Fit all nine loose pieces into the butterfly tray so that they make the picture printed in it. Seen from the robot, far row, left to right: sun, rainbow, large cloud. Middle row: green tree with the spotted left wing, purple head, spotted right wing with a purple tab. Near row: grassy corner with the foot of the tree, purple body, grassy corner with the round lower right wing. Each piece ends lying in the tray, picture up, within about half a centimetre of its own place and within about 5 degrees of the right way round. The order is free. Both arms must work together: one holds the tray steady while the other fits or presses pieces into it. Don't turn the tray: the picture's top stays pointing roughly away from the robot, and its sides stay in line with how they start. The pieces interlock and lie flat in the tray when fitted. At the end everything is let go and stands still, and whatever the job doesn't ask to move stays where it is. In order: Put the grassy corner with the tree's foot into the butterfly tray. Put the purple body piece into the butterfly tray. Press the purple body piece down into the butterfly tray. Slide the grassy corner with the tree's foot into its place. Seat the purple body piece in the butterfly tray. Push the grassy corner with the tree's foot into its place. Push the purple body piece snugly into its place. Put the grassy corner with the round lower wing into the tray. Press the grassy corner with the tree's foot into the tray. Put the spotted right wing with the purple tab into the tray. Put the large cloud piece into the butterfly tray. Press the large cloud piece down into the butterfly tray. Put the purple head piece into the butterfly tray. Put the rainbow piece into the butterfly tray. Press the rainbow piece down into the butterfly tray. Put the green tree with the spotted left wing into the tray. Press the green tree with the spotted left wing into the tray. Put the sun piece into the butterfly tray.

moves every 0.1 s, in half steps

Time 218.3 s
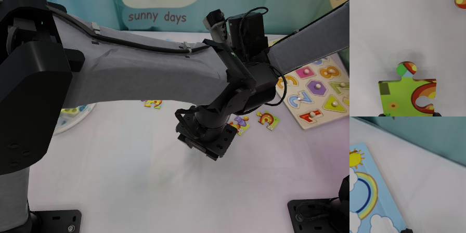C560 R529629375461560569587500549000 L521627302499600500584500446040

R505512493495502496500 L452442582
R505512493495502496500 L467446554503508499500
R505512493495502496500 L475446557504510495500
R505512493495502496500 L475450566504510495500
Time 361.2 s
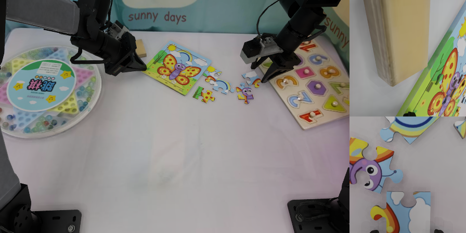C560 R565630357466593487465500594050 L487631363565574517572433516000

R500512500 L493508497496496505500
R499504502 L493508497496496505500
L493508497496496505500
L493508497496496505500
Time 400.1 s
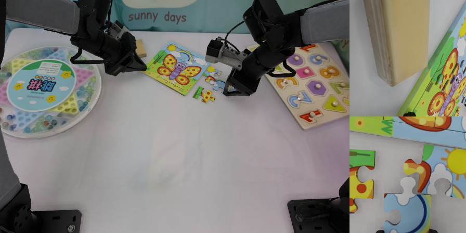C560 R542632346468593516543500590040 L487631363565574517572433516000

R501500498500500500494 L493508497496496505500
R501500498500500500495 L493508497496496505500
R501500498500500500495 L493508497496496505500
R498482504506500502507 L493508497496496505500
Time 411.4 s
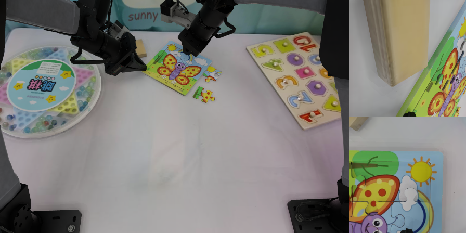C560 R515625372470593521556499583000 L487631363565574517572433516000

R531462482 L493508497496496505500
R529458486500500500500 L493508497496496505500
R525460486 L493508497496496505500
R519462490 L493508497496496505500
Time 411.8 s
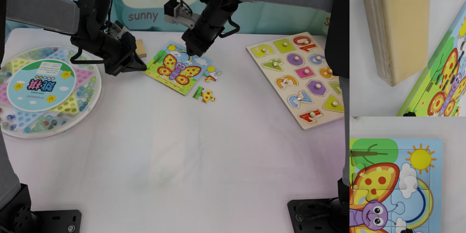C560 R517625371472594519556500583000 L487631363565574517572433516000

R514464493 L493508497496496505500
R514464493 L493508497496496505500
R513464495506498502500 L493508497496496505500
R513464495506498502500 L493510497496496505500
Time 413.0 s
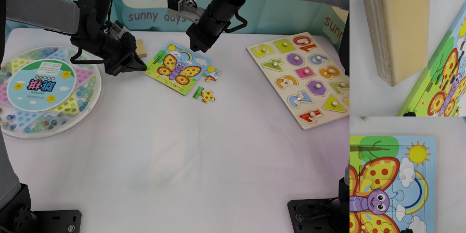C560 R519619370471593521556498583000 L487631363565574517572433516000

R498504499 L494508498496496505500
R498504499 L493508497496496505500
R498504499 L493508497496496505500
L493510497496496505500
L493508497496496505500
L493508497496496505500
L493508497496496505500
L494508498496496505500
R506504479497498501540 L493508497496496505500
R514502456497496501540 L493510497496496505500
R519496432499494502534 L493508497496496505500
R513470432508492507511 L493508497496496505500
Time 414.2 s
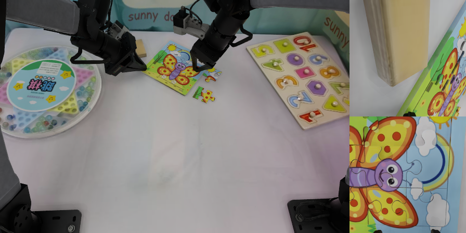C560 R525625360475596514556502583047 L487631363565574517572433516000

R506452442515492511506 L493508497496496505500
R500454442516490513500 L493508497496496505500
R500466437514490512500 L493508497496496505500
R501476440511490509500 L493508497496496505500
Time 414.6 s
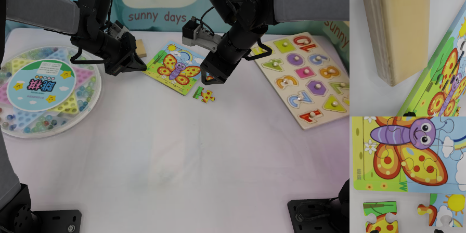C560 R529622347474595515553502585050 L487631363565574517572433516000

R494478463511492509500 L493508497496496505500
R487488479511492509500 L493508497496496505500
R488500487511492509500 L493508497496496505500
R490506483510492508500 L493510497496496505500
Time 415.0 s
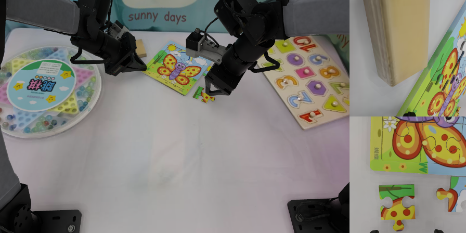C560 R531624341473595514551501586050 L487631363565574517572433516000

R488500487510492508500 L493510497496496505500
R481494499511492511500 L494508498496496505500
R478492506511494511500 L494508498496496505500
R479494509511494511500 L493508497496496505500
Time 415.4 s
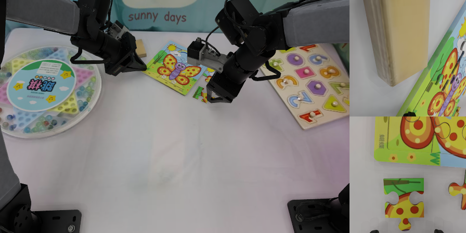C560 R531627339473595514550501586050 L487631363565574517572433516000

R480498507510494508500 L493508497496496505500
R480502507510494508500 L493508497496496505500
R482502508508494507500 L493508497496496505500
R483500506508494507500 L493508497496496505500
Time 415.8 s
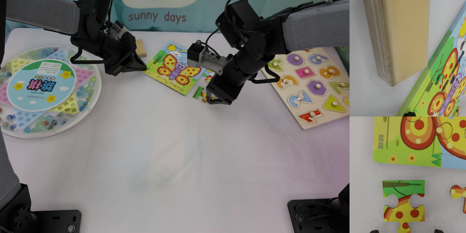C560 R531628339472595516550501587050 L487631363565574517572433516000

R483498506506494507500 L493508497496496505500
R483496504506496507500 L493508497496496505500
R483496506504496506500 L493508497496496505500
R485496505504496506500 L493508497496496505500
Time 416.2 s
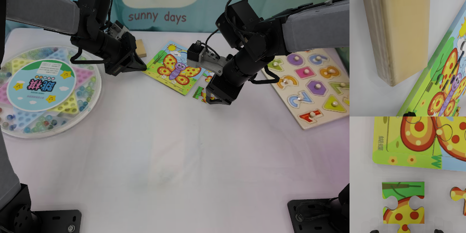C560 R531629339471594516549500587050 L487631363565574517572433516000

R485496505504496506500 L493508497496496505500
R486496503505496504500 L493508497496496505500
R490498503 L493510497496496505500
R494500500 L493508497496496505500
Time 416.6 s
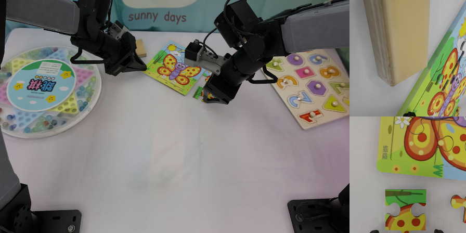C560 R529628340469593517548499588050 L487631363565574517572433516000

L493508497496496505500
L493508497496496505500
L493510497496496505500
L493508497496496505500
R501506498 L493508497496496505500
R501512498 L493508497496496505500
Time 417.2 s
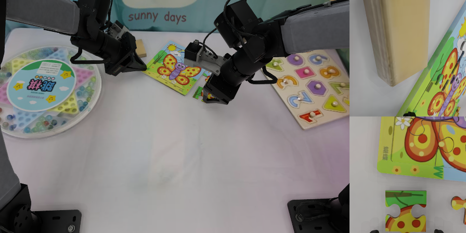C560 R529628339469593518548499588050 L487631363565574517572433516000

R499516497 L493508497496496505500
R498518499 L493508497496496505500
R497520501 L494508498496496505500
R499520502 L494508498496496505500
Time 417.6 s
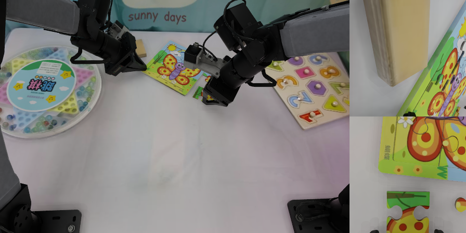C560 R529629339468593518547499588050 L487631363565574517572433516000

R501516503 L493508497496496505500
R502516501 L493508497496496505500
R503514499 L493508497496496505500
R503516499 L493508497496496505500
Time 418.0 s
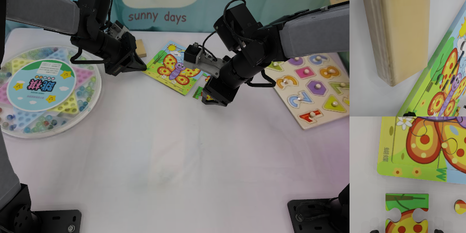C560 R528630340468593519547499588050 L487631363565574517572433516000

R503516499 L493508497496496505500
R503514499 L493510497496496505500
R503508499 L493510497496496505500
L493508497496496505500
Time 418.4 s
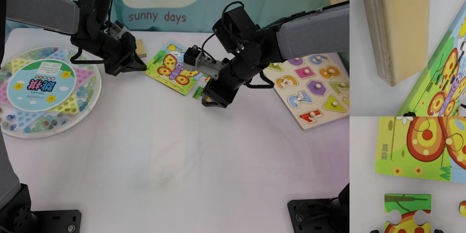C560 R529632339468593518547499588050 L487631363565574517572433516000

L493508497496496505500
L493508497496496505500
L493508497496496505500
L493508497496496505500
L493508497496496505500
R502500501498500499495 L493508497496496505500
R502500501498500499495 L493508497496496505500
R502500501498500499494 L494508498496496505500
R502500501498500499494 L494508498496496505500
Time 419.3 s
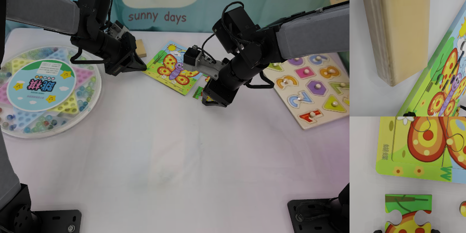C560 R528632339468593517547500588043 L487631363565574517572433516000

R502500501498500499494 L493508497496496505500
R502500501500500500494 L493508497496496505500
R502500501501500498494 L493508497496496505500
R500500500501500498495 L493508497496496505500
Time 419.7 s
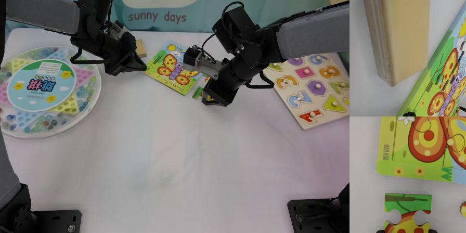C560 R528632339468593517547500588039 L487631363565574517572433516000

R500500500501500498495 L493508497496496505500
R500482504504500502507 L493508497496496505500
R496464509509500506500 L493508497496496505500
R495450511512500507500 L493508497496496505500
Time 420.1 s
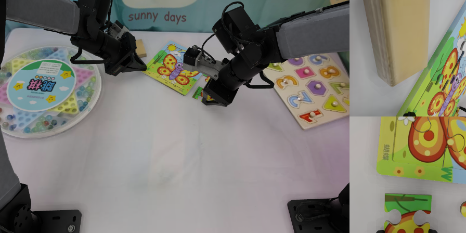C560 R528632339468593517547500588039 L487631363565574517572433516000

R490436513515500511500 L493508497496496505500
R481420525513502510500 L493508497496496505500
R472406536512504507500 L493508497496496505500
R457416558509506506500 L493508497496496505500
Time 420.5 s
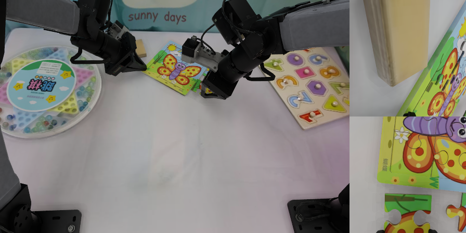C560 R526624343466592521547498588039 L487631363565574517572433516000

R449438568506508502500 L493508497496496505500
R446474564496510498500 L493508497496496505500
R463498537493508495500 L493508497496496505500
R466498536493508495500 L493508497496496505500
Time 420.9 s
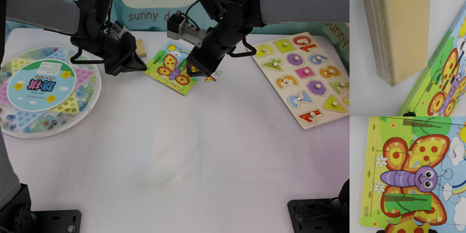C560 R518621354467592522549497587039 L487631363565574517572433516000

R460488546494510498500 L493508497496496505500
R443482565496510498500 L493510497496496505500
R457486547496510498500 L493508497496496505500
R466498531494508498500 L493508497496496505500
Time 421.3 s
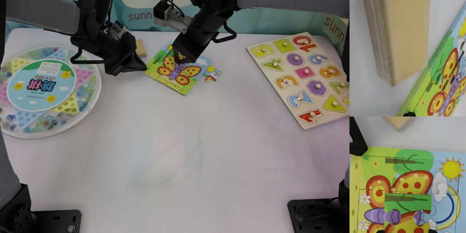C560 R510620364467592521551498586039 L487631363565574517572433516000

R473504524493508495500 L494508498496496505500
R469506528495508496500 L494508498496496505500
R472506525496508498500 L493508497496496505500
R479502513496508498500 L493508497496496505500
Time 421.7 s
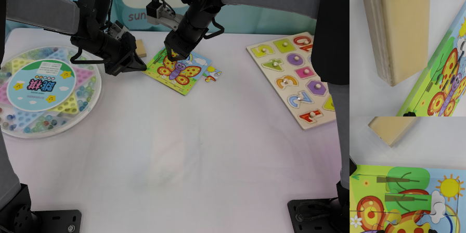C560 R506623368469593519553500585039 L487631363565574517572433516000

R486502507498506499500 L493508497496496505500
R488502504500506500500 L493508497496496505500
R489506500 L493508497496496505500
R488508502 L493508497496496505500
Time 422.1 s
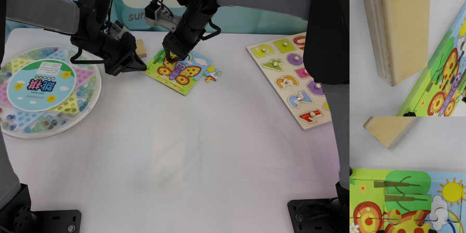C560 R505625368470594518553500585039 L487631363565574517572433516000

R488510504 L493508497496496505500
R488512504 L493508497496496505500
R487510505 L493508497496496505500
R489506506504506502500 L494508498496496505500
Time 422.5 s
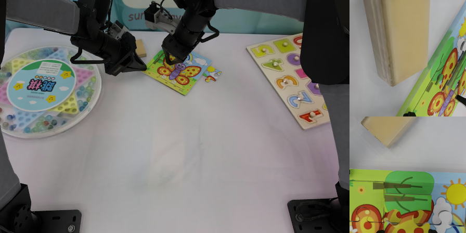C560 R505627368471594518554501584039 L487631363565574517572433516000

R489502506504506502500 L494508498496496505500
R490500504 L493508497496496505500
R490498504 L493508497496496505500
R489496506 L493508497496496505500
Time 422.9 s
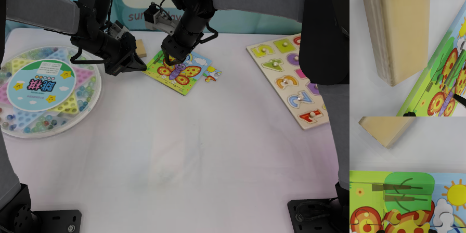C560 R505628368472594518555500584039 L487631363565574517572433516000

R491496505 L493508497496496505500
R494498504 L493508497496496505500
R498498504 L493508497496496505500
L493508497496496505500
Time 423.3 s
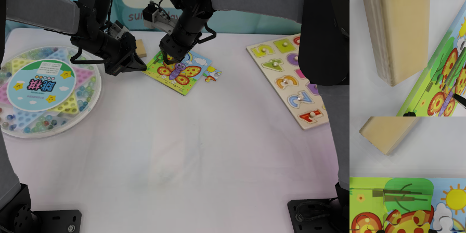C560 R504627369471594520556500583039 L487631363565574517572433516000

L493508497496496505500
L493508497496496505500
L493508497496496505500
L493508497496496505500
R499508497500498500500 L493510497496496505500
R497512497500496500500 L493508497496496505500
R497518497 L493508497496496505500
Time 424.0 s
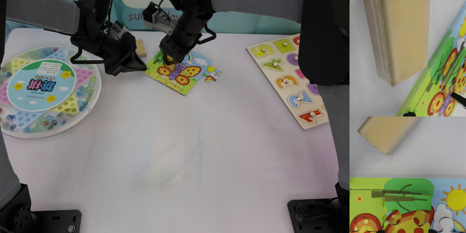C560 R504628369471593520556499583039 L487631363565574517572433516000

R496514498 L493508497496496505500
R496512498 L493508497496496505500
R496508498 L493508497496496505500
R497508497 L494508498496496505500
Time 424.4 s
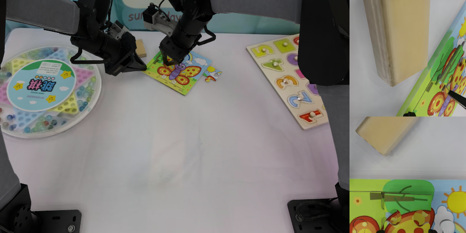C560 R503629369471593521556499583039 L487631363565574517572433516000

R497508497 L494508498496496505500
R497506497 L493508497496496505500
R499506497 L493508497496496505500
R501506498 L493508497496496505500
L493508497496496505500
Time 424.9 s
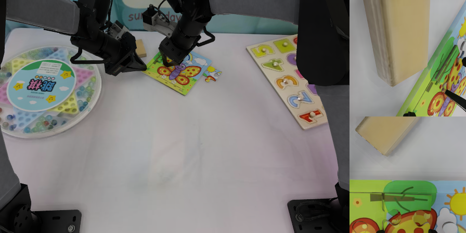C560 R503629369471593520556499583039 L487631363565574517572433516000

L493508497496496505500
L493508497496496505500
L493508497496496505500
L493508497496496505500
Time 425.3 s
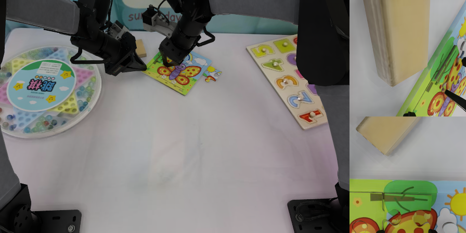C560 R503630369471594520555499584039 L487631363565574517572433516000

L493508497496496505500
R499498497500498500500 L493508497496496505500
L493508497496496505500
L493508497496496505500
L493508497496496505500
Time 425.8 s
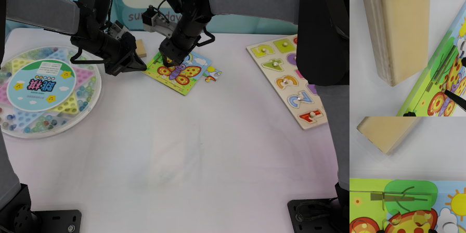C560 R503630369471594520554499584039 L487631363565574517572433516000

L494508498496496505500
L493508497496496505500
L493508497496496505500
L493508497496496505500
L493510497496496505500
L493508497496496505500
L493508497496496505500
L493508497496496505500
L493508497496496505500
L493508497496496505500
L493508497496496505500
R500498500500500500514 L493508497496496505500
R500498500500500500514 L494508498496496505500
R500498500500500500509 L493510497496496505500
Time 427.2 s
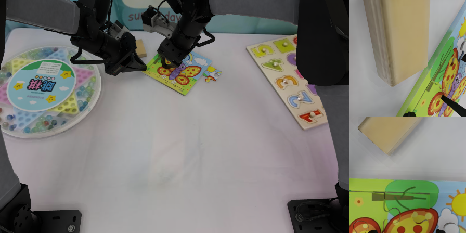C560 R503630369471594520554499584052 L487631363565574517572433516000

L493508497496496505500
L493508497496496505500
L494508498496496505500
R497482501501500503500 L493508497496496505500
R496466505505500504500 L493508497496496505500
R496456505506500507500 L493508497496496505500
R493448506508500507500 L493508497496496505500
R481450516508500507500 L493508497496496505500
R466450525508500507500 L493508497496496505500
R466450525508500507460 L493508497496496505500
R475470518507500505460 L493508497496496505500
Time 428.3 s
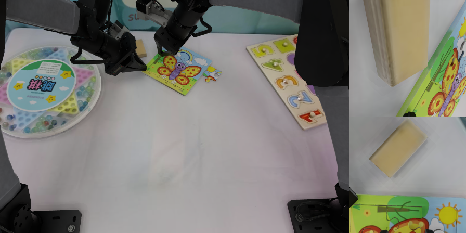C560 R499622372467591525553496585024 L487631363565574517572433516000

R496504500498502499466 L493510497496496505500
R503514499494502498486 L493508497496496505500
R504514500 L493508497496496505500
R504512502 L493508497496496505500
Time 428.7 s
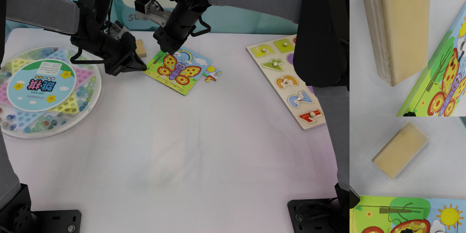C560 R499623371467592524553497585000 L487631363565574517572433516000

R501506503 L493508497496496505500
R500498504 L493508497496496505500
R500504504500502500500 L493508497496496505500
R501518503498502499500 L493508497496496505500
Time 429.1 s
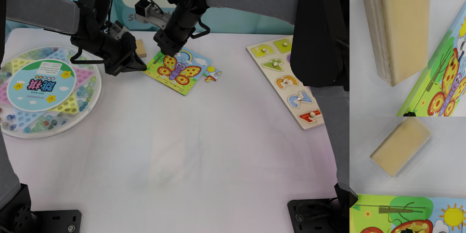C560 R499625371468592522553497585000 L487631363565574517572433516000

R500526500496502498500 L493508497496496505500
R503534499495502496500 L494508498496496505500
R503532499495502496500 L494508498496496505500
R502526501 L493508497496496505500
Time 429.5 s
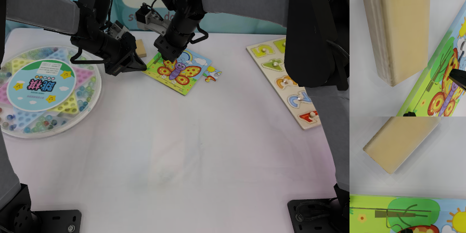C560 R500630370471594520553499585000 L487631363565574517572433516000

R501516503 L493508497496496505500
R501512503498502499500 L493508497496496505500
R501512503 L493508497496496505500
R501512503 L493508497496496505500
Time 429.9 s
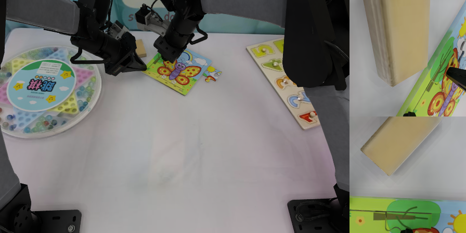C560 R499630371471594520553499585000 L487631363565574517572433516000

R501490503501502503500 L493508497496496505500
R498468506505502504500 L493508497496496505500
R495454507508502507500 L493508497496496505500
R493438508510502508500 L493510497496496505500
R504436502508502507500 L493508497496496505500
R512432496507502505500 L493508497496496505500
R519432490505502504500 L493508497496496505500
R518434488 L493508497496496505500
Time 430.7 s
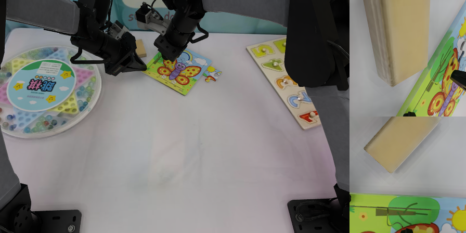C560 R500628370471594520553499585000 L487631363565574517572433516000

R521438487503500503500 L493508497496496505500
R522446488 L493508497496496505500
R525452486502500501500 L493508497496496505500
R527452487 L493508497496496505500
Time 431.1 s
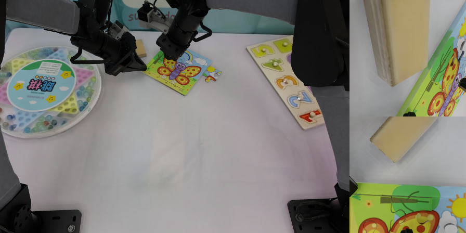C560 R501627368471594518553499585000 L487631363565574517572433516000

R525448486502500501500 L493508497496496505500
R522448489 L493508497496496505500
R517450494 L493508497496496505500
R515452495505500504500 L493508497496496505500
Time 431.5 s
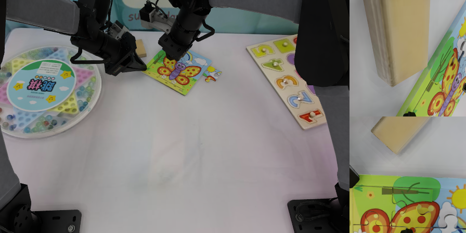C560 R503626367472595517553500585000 L487631363565574517572433516000

R514454497505500504500 L493508497496496505500
R512454496505500504500 L494508498496496505500
R512454498505500504500 L494508498496496505500
R507456499507500505500 L493508497496496505500
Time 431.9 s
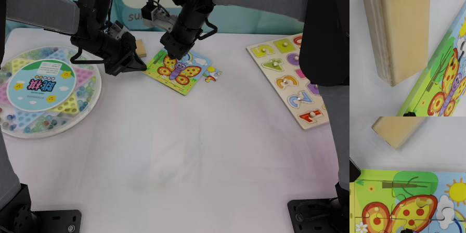C560 R504623367472594518554500584000 L487631363565574517572433516000

R504466502505500504500 L493508497496496505500
R500484500 L493508497496496505500
L493508497496496505500
R500506500 L493508497496496505500
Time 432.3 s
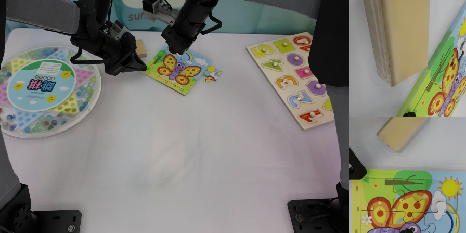C560 R504619367470593520554499584000 L487631363565574517572433516000

R500506500 L493508497496496505500
R500506500 L493508497496496505500
R500506500 L493508497496496505500
R500506500 L493508497496496505500
R500506500 L493508497496496505500
R500504500 L493508497496496505500
R500506500 L493508497496496505500
R500504500 L493508497496496505500
R502506479500502500500 L493508497496496505500
R506506459502504501500 L493508497496496505500
R508502434503506503500 L493508497496496505500
R498476430510510508500 L493508497496496505500
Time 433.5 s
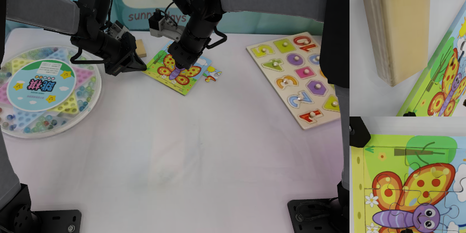C560 R510626358475596513554503584000 L487631363565574517572433516000

R483456448516512513500 L494508498496496505500
R478456452520516515500 L494508498496496505500
R484468459518518514500 L493508497496496505500
R492480460513518510500 L493508497496496505500
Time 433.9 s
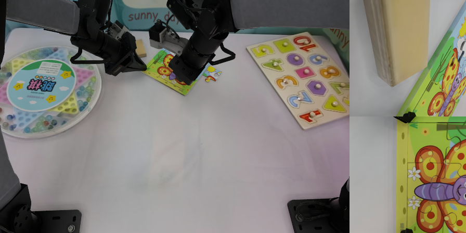C560 R509623345472595516556502583000 L487631363565574517572433516000

R490480481513516510500 L493508497496496505500
R488486493514516508500 L493508497496496505500
R488492497514514508500 L493508497496496505500
R489498495514514508500 L493508497496496505500
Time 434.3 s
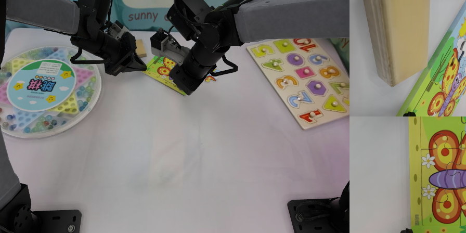C560 R510625341472594518559502581000 L487631363565574517572433516000

R490494498512512507500 L493508497496496505500
R488490508514510508500 L493508497496496505500
R485488515514508508500 L493508497496496505500
R486490514514508508500 L493508497496496505500
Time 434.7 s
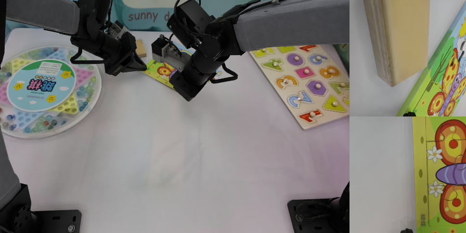C560 R510627340472594519560502580000 L487631363565574517572433516000

R487494512512508507500 L493508497496496505500
R489498511510508506500 L493508497496496505500
R487494512510506506500 L493508497496496505500
R488492513510506506500 L493508497496496505500
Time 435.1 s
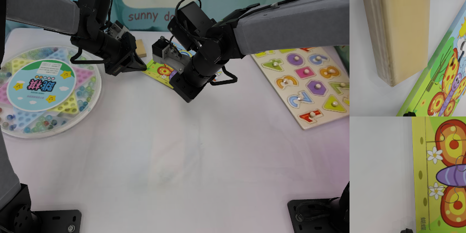C560 R510628340471594520560502580000 L487631363565574517572433516000

R489490511509506504500 L493508497496496505500
R490490509509506504500 L493508497496496505500
R490490509509506504500 L493508497496496505500
R490490509507506503500 L494508498496496505500
